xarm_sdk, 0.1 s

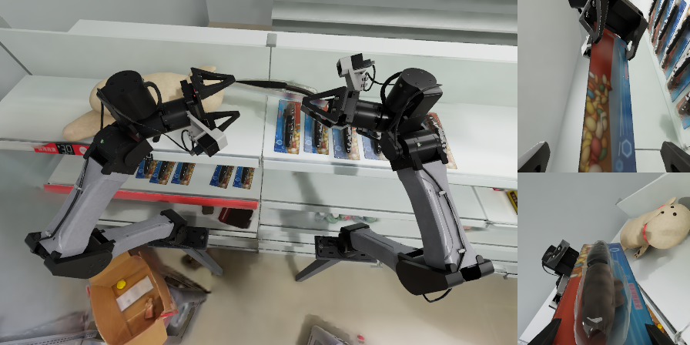R 184 -80 497, 19 98 0, 58 -12 -80, 61. L 175 83 510, 42 -91 4, 3 -3 -100, 91. Camera -195 4 842, 51 3 -86, 7 -100 1
right.set_servo_cartesian([184.2, -80.3, 497.5, -90.3, -36.5, -10.9])
right.set_gripper_position(565)
left.set_servo_cartesian([174.8, 82.8, 509.9, -87.8, 0.9, -155.3])
left.set_gripper_position(843)

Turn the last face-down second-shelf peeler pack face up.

right.set_servo_cartesian([184.5, -80.5, 498.4, -90.9, -70.1, -10.7])
right.set_gripper_position(191)
left.set_servo_cartesian([179.6, 82.5, 497.3, -90.1, -0.3, -154.8])
left.set_gripper_position(850)
